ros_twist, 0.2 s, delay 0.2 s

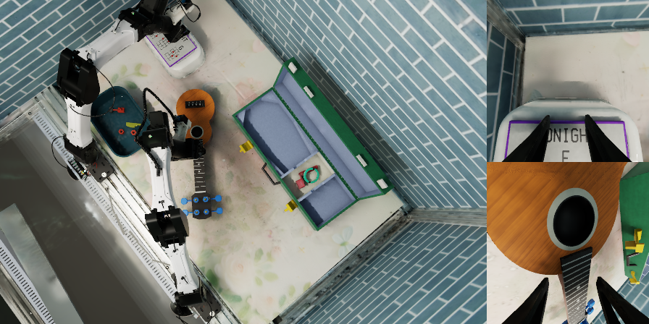R 298 67 60, 37 -28 -88, 70 -54 47, 64. L 543 438 92, 57 -1 -82, -4 -100 -1, 49. Camera 307 -181 1269, 8 10 -99, 77 -64 0

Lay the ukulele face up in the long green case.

right_twist: {linear: {x: 0.015, y: -0.016, z: -0.030}, angular: {x: -0.08, y: 0.05, z: -0.01}}
right_gripper: {position: 0.064}
left_twist: {linear: {x: -0.022, y: -0.002, z: -0.005}, angular: {x: 0.00, y: 0.00, z: 0.00}}
left_gripper: {position: 0.050}
